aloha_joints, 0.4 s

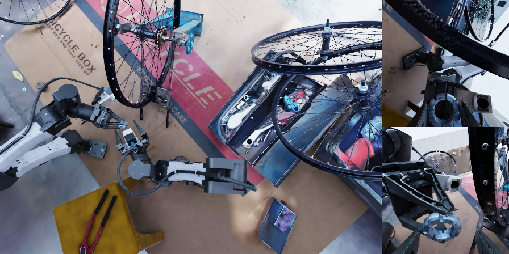R joints 99 56 13 43 59 13, 101 10 215, 76 65 1, 64 -74 -22, 65. L joints -32 44 32 -16 59 -74, 110 24 232, -7 -97 -24, 13 -25 96, 40. Camera 24 -340 1013, 16 15 -98, 22 -97 -11
[-0.562, 0.767, 0.553, -0.283, 1.033, -1.288, 0.44, 1.733, 0.979, 0.226, 0.751, 1.025, 0.225, 0.70]

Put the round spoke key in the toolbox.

[-0.562, 0.767, 0.553, -0.283, 1.033, -1.288, 0.00, 1.733, 0.976, 0.267, 0.737, 1.013, 0.232, 0.71]
